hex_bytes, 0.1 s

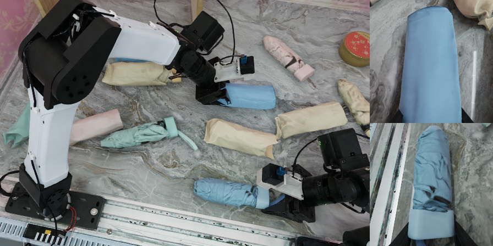R 184 688 186, -69 72 5, 15 8 99, 51. L 111 681 447, 62 78 -3, -4 -1 -100, 47. Camera 706, 1 88 47, 100 -1 0

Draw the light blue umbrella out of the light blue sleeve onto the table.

7F47DB7F08277E0829E4D8057FD7F4800800800F5D
